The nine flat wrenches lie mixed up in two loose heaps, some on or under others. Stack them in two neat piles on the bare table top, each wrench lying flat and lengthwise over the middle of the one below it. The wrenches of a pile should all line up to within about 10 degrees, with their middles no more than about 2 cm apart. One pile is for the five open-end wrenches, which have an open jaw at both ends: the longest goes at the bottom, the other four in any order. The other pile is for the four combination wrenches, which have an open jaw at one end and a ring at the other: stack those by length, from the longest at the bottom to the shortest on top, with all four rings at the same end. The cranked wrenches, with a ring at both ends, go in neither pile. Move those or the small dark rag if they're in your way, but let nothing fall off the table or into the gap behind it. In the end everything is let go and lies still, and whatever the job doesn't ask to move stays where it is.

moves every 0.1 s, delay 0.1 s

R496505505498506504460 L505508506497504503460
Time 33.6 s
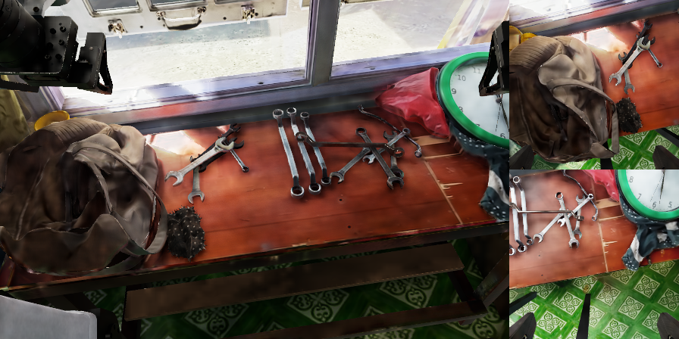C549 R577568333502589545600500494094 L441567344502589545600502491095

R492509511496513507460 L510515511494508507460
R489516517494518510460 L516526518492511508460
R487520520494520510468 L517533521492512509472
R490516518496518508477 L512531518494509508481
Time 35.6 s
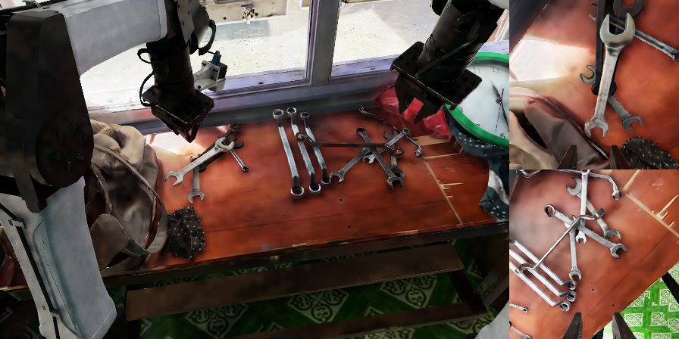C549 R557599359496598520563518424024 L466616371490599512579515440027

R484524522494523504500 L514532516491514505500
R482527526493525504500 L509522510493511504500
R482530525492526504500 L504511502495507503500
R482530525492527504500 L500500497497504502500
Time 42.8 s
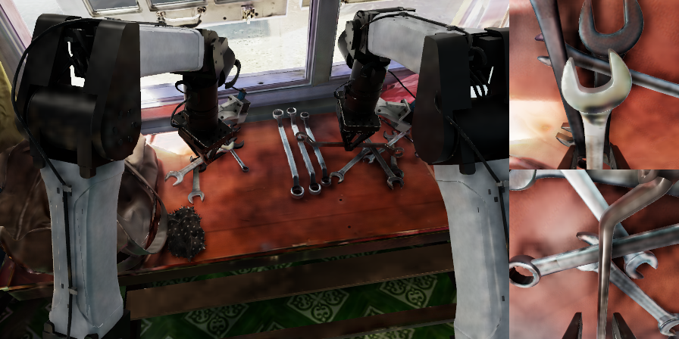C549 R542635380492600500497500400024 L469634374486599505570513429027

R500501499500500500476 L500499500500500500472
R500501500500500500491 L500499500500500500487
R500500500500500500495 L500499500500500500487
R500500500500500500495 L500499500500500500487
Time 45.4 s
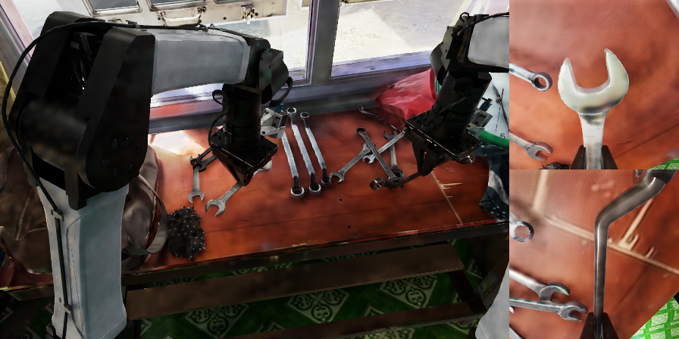C549 R573630354494600493552497414006 L491629353494600496577503437013

R507500510507490497495 L507503503504497494490
R504501509507493497495 L505507503504498494490
R504501509506495497495 L505506504504498495490
R504501508505497497495 L505505504504499495490
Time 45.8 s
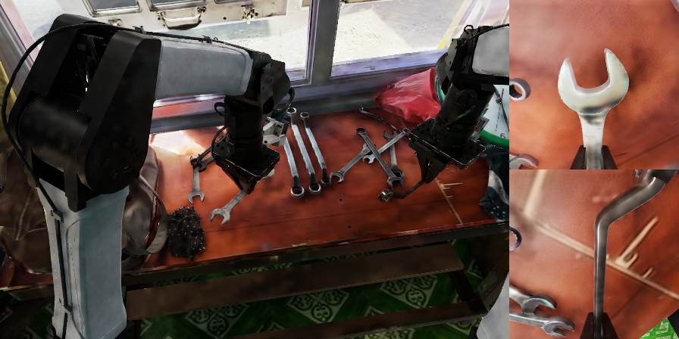C549 R575634353495600495560498420006 L492633352496600497579501438013

R504498509505498497495 L505502505503499496490
R503496508505498498495 L504498504503499496490
R503495507504499498495 L504496504502499496490
R503494506504499498495 L503496502501499497490
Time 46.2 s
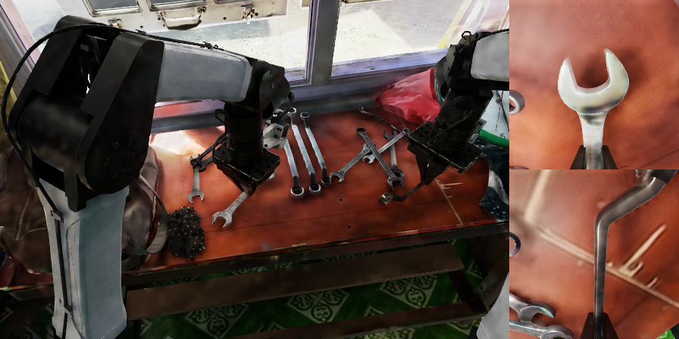C549 R575635354496600496561499421006 L492635352497600499579502439013

R503493506503499498495 L503496501501499497490
R503496506503500498495 L502499501
R502499505503500498495 L502502501
R502501505503500498495 L501503501
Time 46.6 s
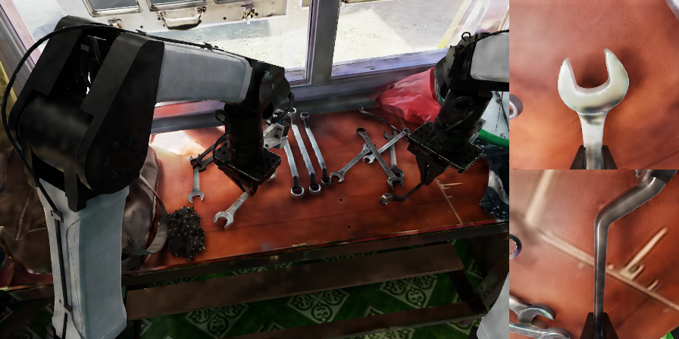C549 R575635354497600497562500421006 L493635352498600499579501439013

R501503504 L502504501
R501505503 L501506501
R501503503 L501504501
R500502502 L501503501
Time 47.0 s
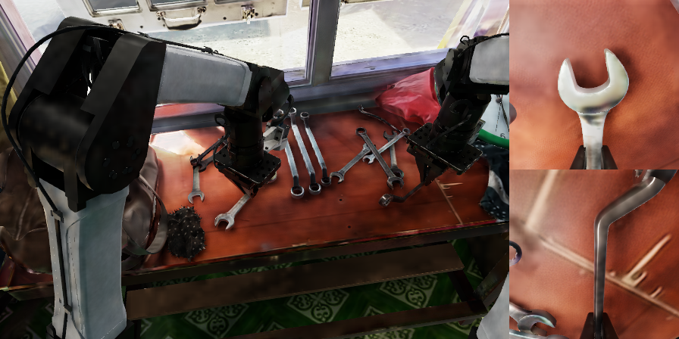C549 R576637354497600498562500421006 L493637352499600500579501439013

R500500503 L501501501
R500499503
R500499502
hold
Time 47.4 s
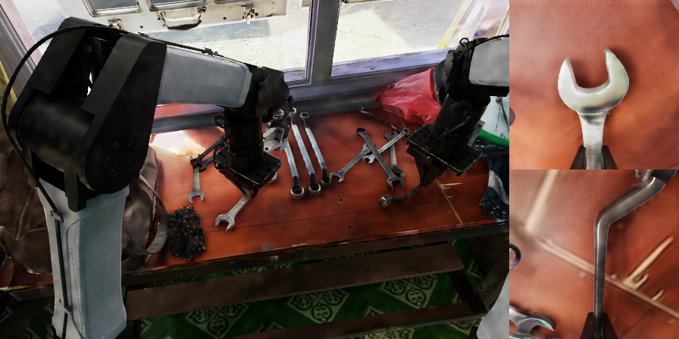C549 R576637355498600499562500421006 L493637352500600500579500439013

hold
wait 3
R500499501500500500518 L500500500500500500514
R500499501500500500518 L500500500500500500514
R500499501500500500514 L500500500500500500512
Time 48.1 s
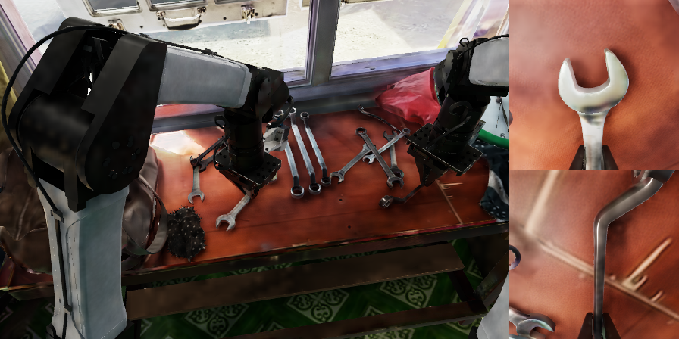C549 R576637355498600499562500421015 L493637352500600500579500439019

hold
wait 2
R500484501500499500500 L500484500500499500500
R500468500500497500500 L500467500500497500500
R499463500500491500500 L499460502500491500500
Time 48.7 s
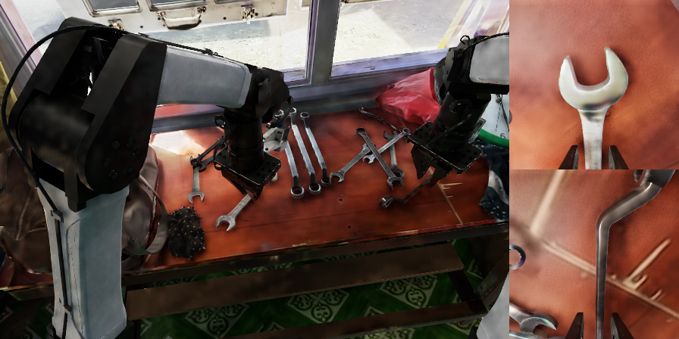C549 R576635356498600499562500421022 L493637352499600499580500439026

R497464498500485500500 L499457506502486500500
R492475497499480499500 L496466508502481500500
R488486499498476499500 L493476511501478500500
R483494502498473498500 L490484516501475501500
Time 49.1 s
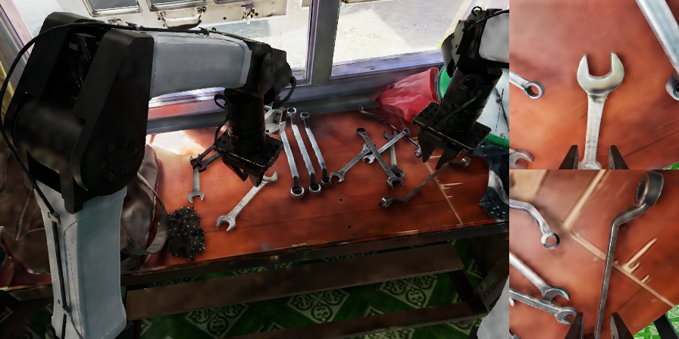C549 R576626358499600500572501431022 L494628355500600500587500452026

R481498506499471498500 L488489521501474501500
R482502508499471498500 L488495522500473501500
R483505509498471498500 L488501522499473502500
R483509509497472498500 L488502521499473502500
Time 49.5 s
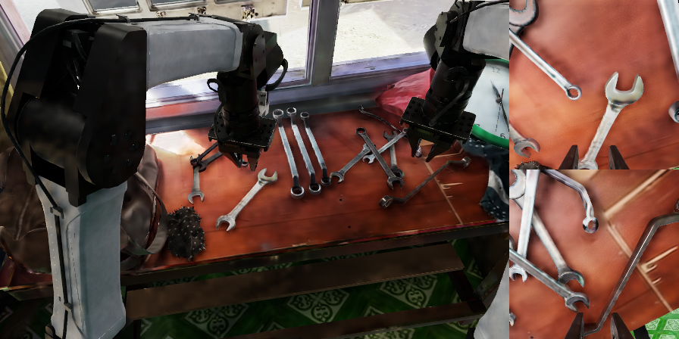C549 R571624360501600502586500449022 L492625361501600501596500472026

R483511509497472498500 L489501522499474502500
R482511509497472499500 L489500522500474501500
R482511510497471499500 L488501523500474501500
R482511510497471498500 L488502522500473501500
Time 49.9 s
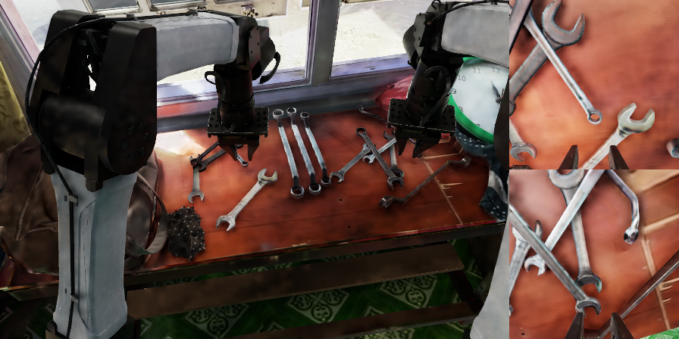C549 R566626365503600501597498476022 L490626368501600501600499500026

R482511510497471498500 L488503522499473502500
R484512507497471498500 L489504522499473502500
R486512506497472498500 L489504521499474502500
R491517503497476499500 L488504517499475502500
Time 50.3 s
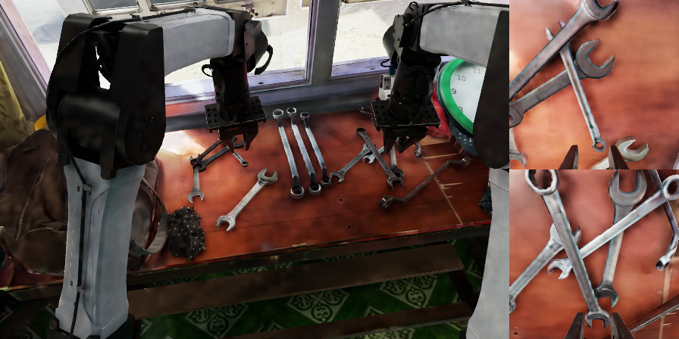C549 R562628368505600501600495503022 L488628376501600501597499525026

R494519502497480499500 L489504512499478502500
R496520502498485500500 L490503508499481502500
R496519500498489500500 L492502506500486502500
R496516499498492500500 L493501504500491502500
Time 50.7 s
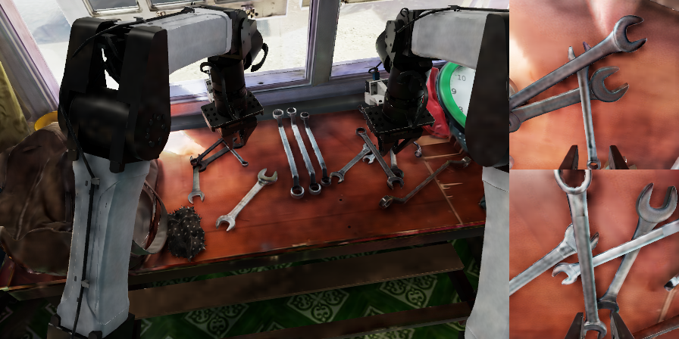C549 R561630369506600502598494517022 L487629379501600501590499543026

R496515496497495500500 L494500504500495502500
R496514495497496501500 L494500504500497502500
R495513495497497501500 L494500503
R495516494497497501500 L494500503
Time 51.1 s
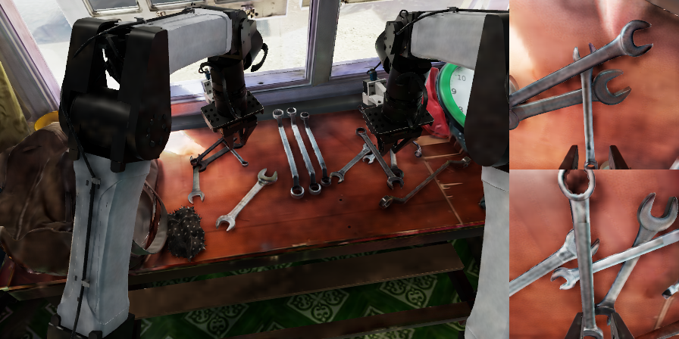C549 R562631370506600503598493520022 L487629379501600501589499546026

R495519494497497501500 L494500503
R496519495497498501500 L494500503
R496517497 L494500501
R496516498 L496500500
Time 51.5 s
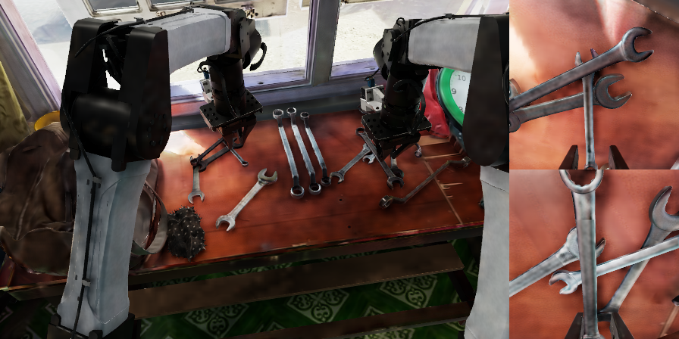C549 R561634369506600501598493521022 L486629380500600501588500547026

R496514497
R496511497
R496509497
R496508497
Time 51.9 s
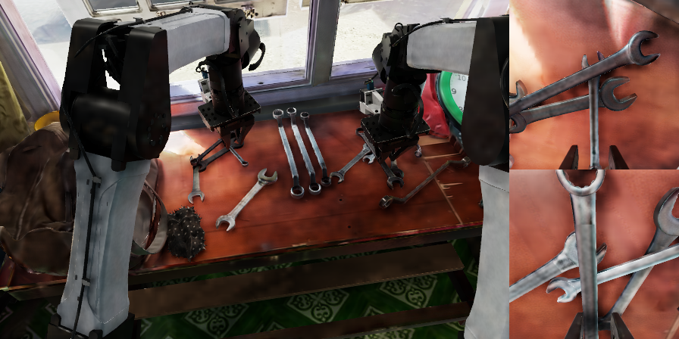C549 R561636369506600502598493521022 L485629380499600501588501547026

R496508496
R496508496
R497507496
R498505498
R499502499
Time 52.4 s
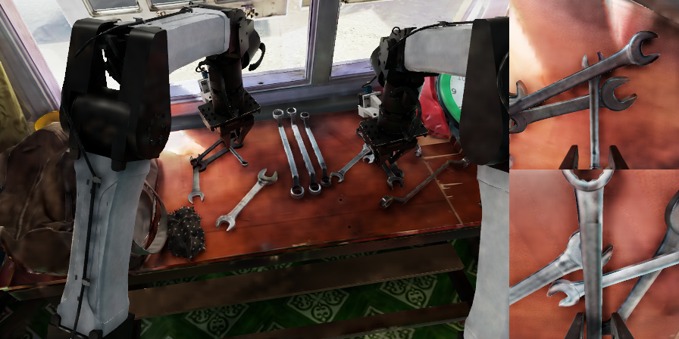C549 R561637368506600500597494522022 L485629380499600501588501547026

hold
hold
hold
R499499500500500500478
R500499500500500500478
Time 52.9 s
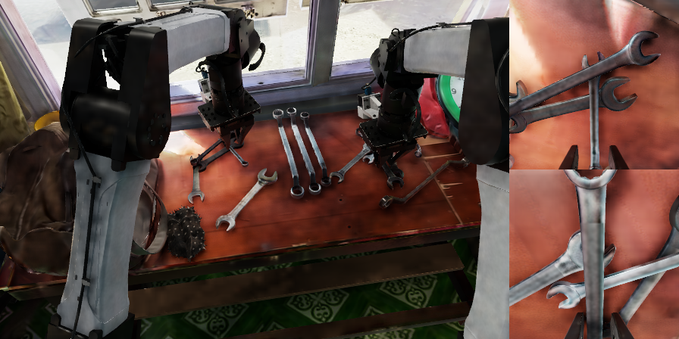C549 R561638368506600500597494522010 L485629380499600501588501547026

R500499500500500500490
R501499500500500500490
R501499500500500500490
R501486500
R501474500
R499463499
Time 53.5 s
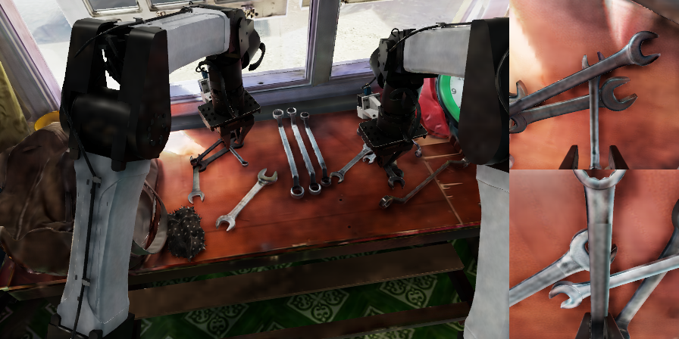C549 R561637368506600498597495522011 L485629380499600501588501547026

R498454501
R493459497502493500490
R489464491501485500490
R484469487501479501490
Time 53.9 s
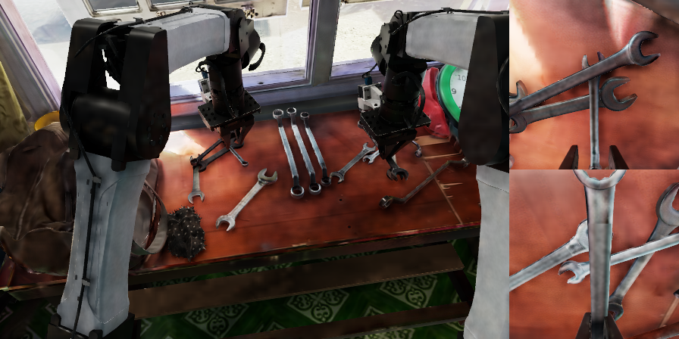C549 R559630367506600497596495527010 L485629380499600501588501547026

R482471486502476501490
R482475484502475502490
R482477483501474502490
R482479484501473502490
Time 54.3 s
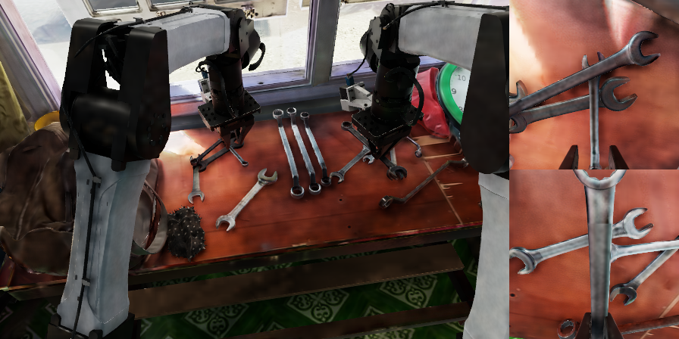C549 R554626364506600497588496547010 L485629380499600501588501547026

R482480484501473502490
R482481483502473502490
R482480483502474502490
R481481484502474503490
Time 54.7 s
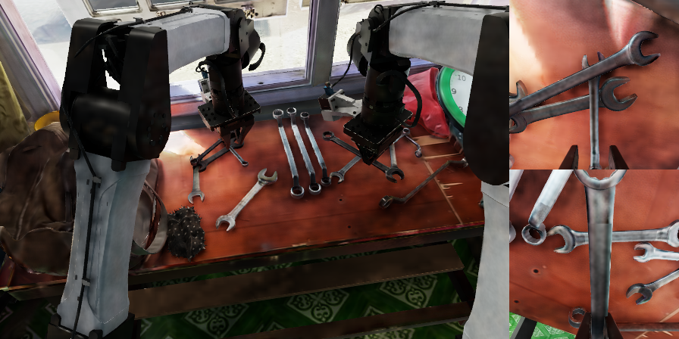C549 R548624358506600497571498571010 L485629380499600501588501547026

R481481486502474503490
R481484485502473503490
R481485484502473503490
R481490483502473503490
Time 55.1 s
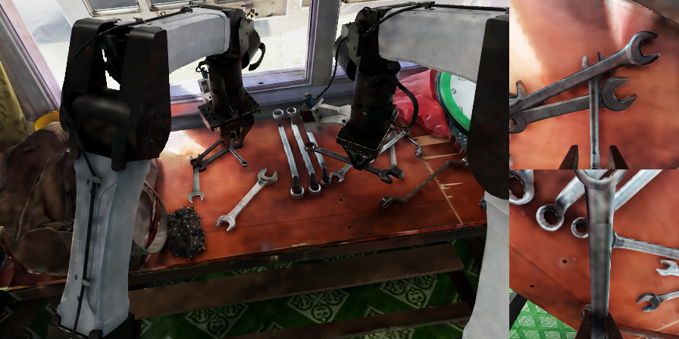C549 R543623354505600497550500587011 L485629380499600501588501547026

R481493485502474503490
R480499486503474503490
R480502488503474504490
R480504489504474504490 L500502501501500494500
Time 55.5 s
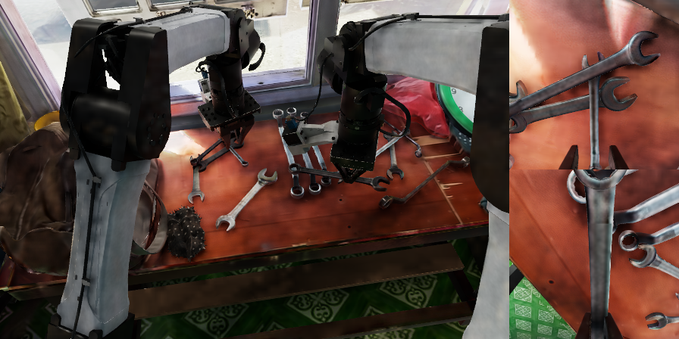C549 R538625349505600496529503596011 L485629380499600501588501547026

R479504490504474505490 L500503501503499488500
R481504493505474505490 L499505500504499483500
R482503495505473505490 L498499501506499480500
R488505499505480505490 L502488508509499480500
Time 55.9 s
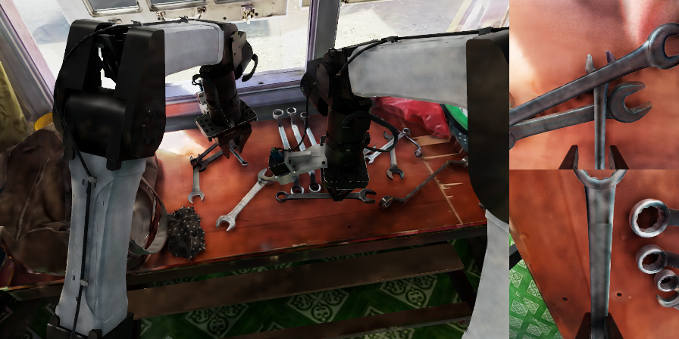C549 R532631344504600496500504600011 L483636378509600498587494549026

R492506502505486505490 L506483511511500482500
R495506504505492504490 L508484509509501485500
R495504505504495504490 L506487505507501487500
R495501505504497504490 L504487503506501490500
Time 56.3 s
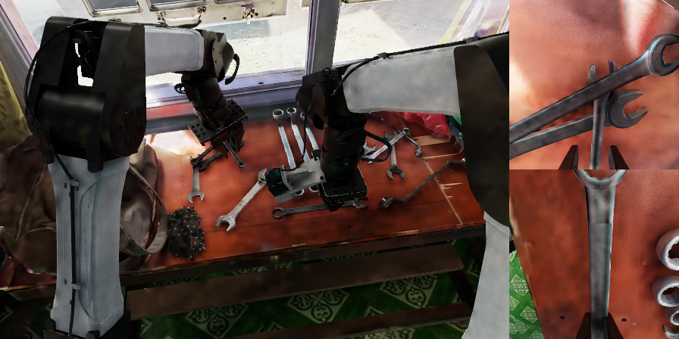C549 R531635343503600497489503599011 L484635379521598503585480549026

R496498504503498503490 L502486502505501493500
R497497503502499503490 L501484503505501495500
R497495502 L501484502505501496500
R497495501 L500484501504500497500
